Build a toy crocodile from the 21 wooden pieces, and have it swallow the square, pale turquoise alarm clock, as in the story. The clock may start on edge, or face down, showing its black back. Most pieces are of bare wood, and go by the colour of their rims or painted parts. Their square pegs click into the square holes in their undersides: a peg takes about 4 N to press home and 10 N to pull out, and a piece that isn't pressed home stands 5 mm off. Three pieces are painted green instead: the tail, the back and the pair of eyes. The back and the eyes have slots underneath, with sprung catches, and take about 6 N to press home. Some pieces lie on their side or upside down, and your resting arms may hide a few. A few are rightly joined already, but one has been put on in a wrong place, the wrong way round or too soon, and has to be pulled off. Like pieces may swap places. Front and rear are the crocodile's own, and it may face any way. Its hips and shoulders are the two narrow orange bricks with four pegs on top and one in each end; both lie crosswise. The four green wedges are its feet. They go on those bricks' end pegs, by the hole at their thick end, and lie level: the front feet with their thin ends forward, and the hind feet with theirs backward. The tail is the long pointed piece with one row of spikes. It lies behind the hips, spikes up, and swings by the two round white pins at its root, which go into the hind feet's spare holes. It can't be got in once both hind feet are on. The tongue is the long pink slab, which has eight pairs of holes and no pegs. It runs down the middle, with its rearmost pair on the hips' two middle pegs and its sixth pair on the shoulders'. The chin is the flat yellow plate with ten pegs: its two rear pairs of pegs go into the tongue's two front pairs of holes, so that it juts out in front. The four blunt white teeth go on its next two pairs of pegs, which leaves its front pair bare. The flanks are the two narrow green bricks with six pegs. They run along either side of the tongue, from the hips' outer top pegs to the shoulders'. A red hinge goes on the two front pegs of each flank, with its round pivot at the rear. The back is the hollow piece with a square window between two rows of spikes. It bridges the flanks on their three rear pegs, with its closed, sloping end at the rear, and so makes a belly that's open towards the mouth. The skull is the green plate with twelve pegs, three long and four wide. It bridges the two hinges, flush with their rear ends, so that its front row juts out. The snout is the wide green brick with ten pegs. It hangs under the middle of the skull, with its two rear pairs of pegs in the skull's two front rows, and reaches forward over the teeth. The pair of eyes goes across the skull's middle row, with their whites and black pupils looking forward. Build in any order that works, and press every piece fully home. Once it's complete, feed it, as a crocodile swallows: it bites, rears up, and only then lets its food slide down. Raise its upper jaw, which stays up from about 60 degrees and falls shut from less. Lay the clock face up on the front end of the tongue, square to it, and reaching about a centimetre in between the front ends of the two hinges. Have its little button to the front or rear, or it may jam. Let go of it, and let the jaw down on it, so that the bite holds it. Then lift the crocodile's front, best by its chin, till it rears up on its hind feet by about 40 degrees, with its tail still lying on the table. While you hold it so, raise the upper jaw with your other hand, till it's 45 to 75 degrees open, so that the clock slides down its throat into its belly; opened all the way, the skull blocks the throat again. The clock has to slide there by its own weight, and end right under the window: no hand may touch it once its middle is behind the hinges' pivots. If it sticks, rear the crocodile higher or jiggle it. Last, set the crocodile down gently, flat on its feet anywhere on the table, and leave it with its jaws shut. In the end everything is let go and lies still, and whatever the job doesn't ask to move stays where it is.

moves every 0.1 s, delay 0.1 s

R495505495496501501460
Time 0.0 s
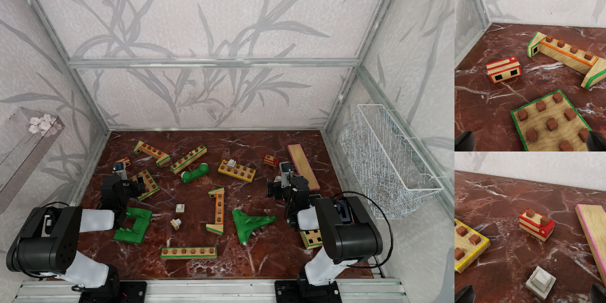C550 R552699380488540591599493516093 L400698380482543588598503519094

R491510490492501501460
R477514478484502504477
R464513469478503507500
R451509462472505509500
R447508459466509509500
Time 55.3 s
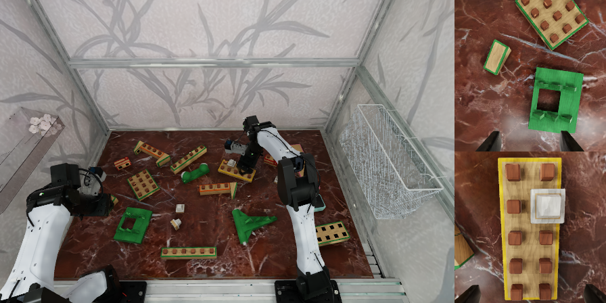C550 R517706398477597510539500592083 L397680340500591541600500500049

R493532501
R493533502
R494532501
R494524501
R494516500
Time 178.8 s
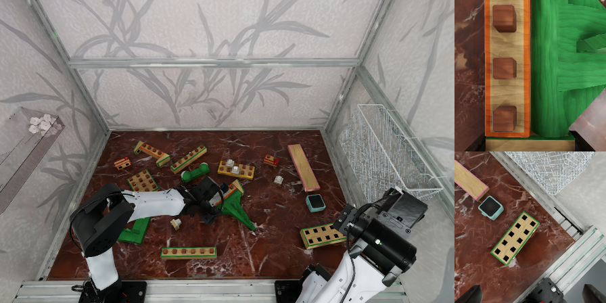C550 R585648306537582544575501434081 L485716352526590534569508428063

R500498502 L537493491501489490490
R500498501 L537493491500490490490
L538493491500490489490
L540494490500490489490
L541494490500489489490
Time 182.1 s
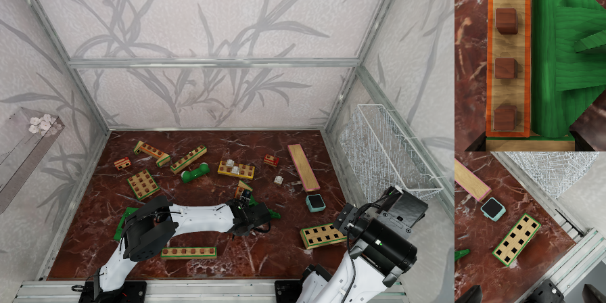C550 R585647306537581545576502435081 L506715342497587549594520471063

L537486492502493485490
L541486491502493484490
L544486491502493482490
L546486491501494481490
L548486492501494480490
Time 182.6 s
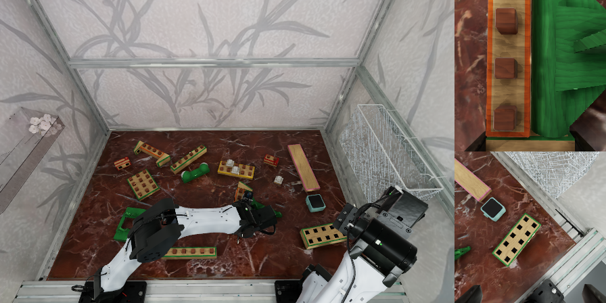C550 R585647306537581545576502435081 L509715340493587549595520478063

L549487492501494479490
L549487492501494479490
L545487493501495480490
L543489494501496481490
L541491494501497481490
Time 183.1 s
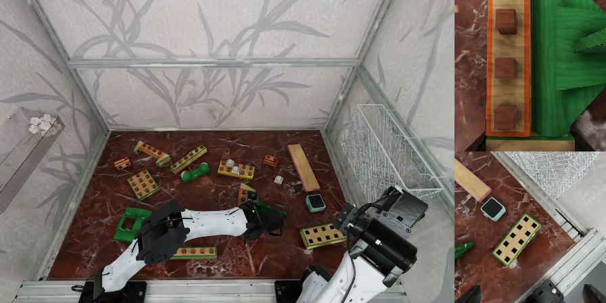C550 R585647306537581545576502435081 L514715339494587549597516483063

L541493494502497481490
L542495494502497481490
L544496494502497481490
L544497494501497481490
L543497494501498481490
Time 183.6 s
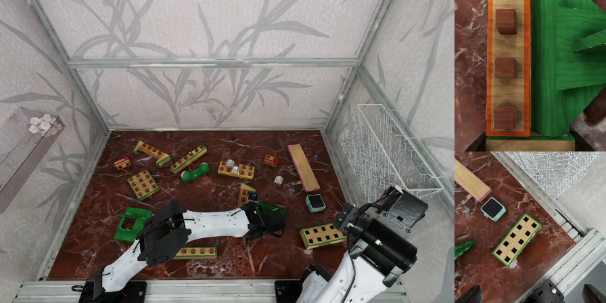C550 R585647306537581545576502435081 L515715338494586550598515486063

L541498494500498481490
L540498495500499481490
L540498495500499482490
L540497495500499482490
L540497495500499482490
L539497495500499482490
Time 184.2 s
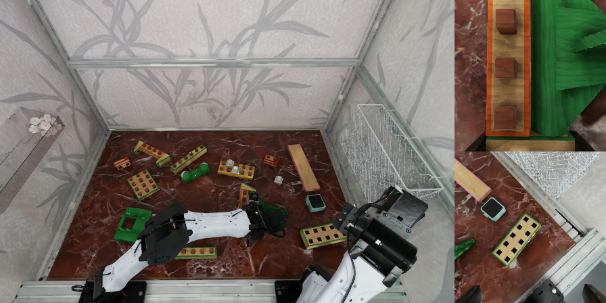C550 R585647306537581545576502435081 L516715338494586550598515487063

L539498495500499482490
L539497495500499482490
L537497495500500483490
L535497496500500484490
L531496497501500485490
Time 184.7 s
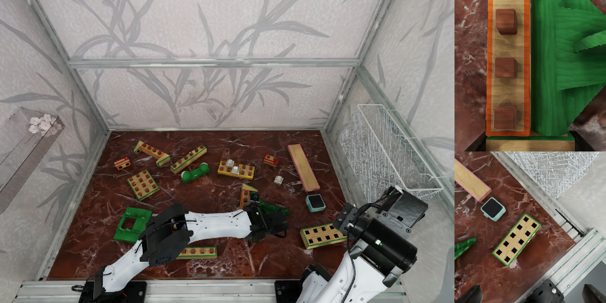C550 R585647306537581545576502435081 L518715338496586550599511488063

L528496498501500487490
L524496499501500489490
L519496500501501491490
L515495501501501493490
L511495502502500494490
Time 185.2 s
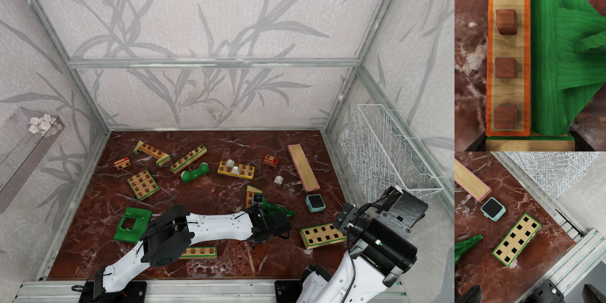C550 R585647306537581545576502435081 L523716336503587549599504488063

L507495503502500496490
L505495503502500497490
L505495503502500497490
L505495503502500497490
L503495503502499497490
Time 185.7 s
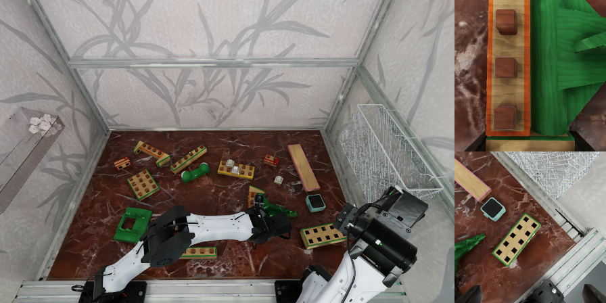C550 R585647306537581545576502435081 L525716336506587549599501487063

L501496503
L499496504
L499496503
L499496503
L499496503
L499496503
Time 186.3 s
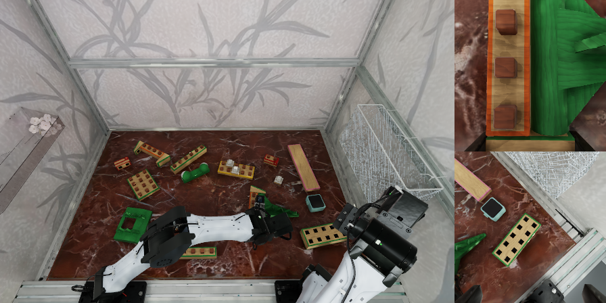C550 R585647306537581545576502435081 L526716336507587549599500486063

L499496503
L499496503
L499496503
L499496503
L499496503501499499520
L499496503501499499520
L499496503501499499518
L493496501500500503500
